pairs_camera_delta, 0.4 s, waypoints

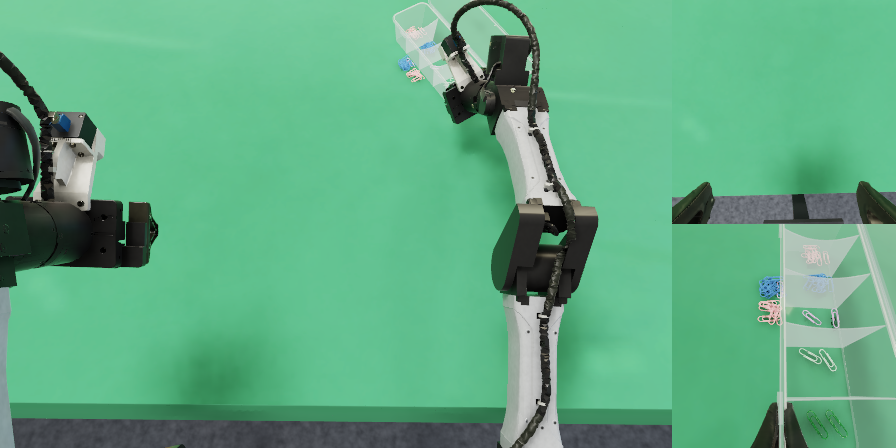R 228 -260 925, -24 -34 91, 87 -50 4, 6. L -255 6 529, 1 -2 100, 100 3 -1, 93. Camera 779, 0 -44 -90

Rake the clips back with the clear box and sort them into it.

R: position x=-42 y=+48 z=-18 rotation rx=-4.7 ry=-7.7 rz=-16.9 grip=-5 | L: position x=+0 y=+0 z=+0
